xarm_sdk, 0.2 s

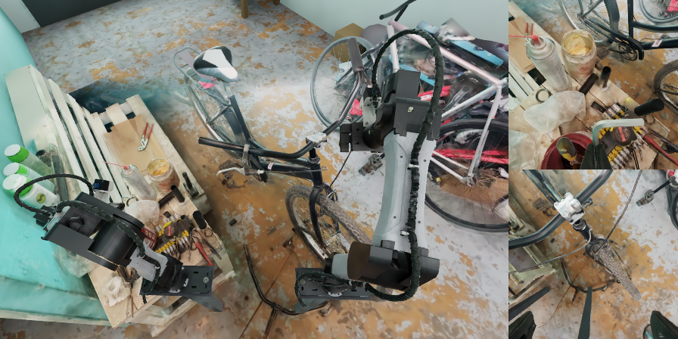R 283 -271 564, 47 0 -89, 0 -100 0, 93. L 207 431 329, 72 -15 -68, -15 -99 6, 4. Camera -139 -25 1111, 53 3 -85, 2 -100 -3
right.set_servo_cartesian([283.4, -271.1, 563.5, -179.8, -27.7, -0.2])
right.set_gripper_position(849)
left.set_servo_cartesian([207.2, 431.3, 329.3, 175.1, -47.3, -5.2])
left.set_gripper_position(32)

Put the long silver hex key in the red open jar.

right.set_servo_cartesian([283.4, -271.1, 563.6, -179.8, -27.7, -0.3])
right.set_gripper_position(850)
left.set_servo_cartesian([214.5, 452.8, 340.5, 178.2, -52.9, -6.5])
left.set_gripper_position(0)
